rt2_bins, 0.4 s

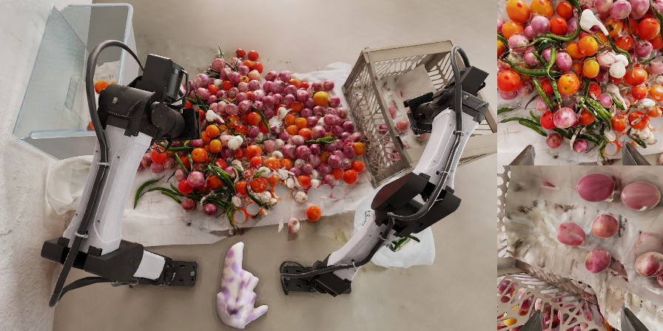R 483 -500 174, 47 -17 -87, -83 -41 -37, 57. L 342 152 277, 35 -7 -94, 10 -99 11, 62. Camera 53 -13 837, 34 0 -94, 4 -100 1

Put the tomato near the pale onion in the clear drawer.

0 123 132 135 122 129 133 98 116 96 118 131 136 102 80
